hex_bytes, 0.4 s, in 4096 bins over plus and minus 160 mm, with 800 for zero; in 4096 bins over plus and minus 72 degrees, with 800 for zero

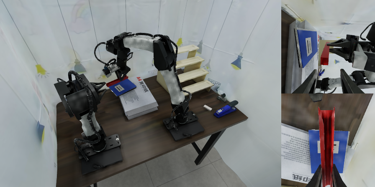R -132 522 694, -18 98 -9, -64 -5 77, 18. L -214 516 608, 65 7 75, 4 -100 6, 44. Camera 678, -1 68 73, 100 1 0

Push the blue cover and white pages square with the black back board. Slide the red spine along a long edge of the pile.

8067FB80080A801801FFF800800800800800800841
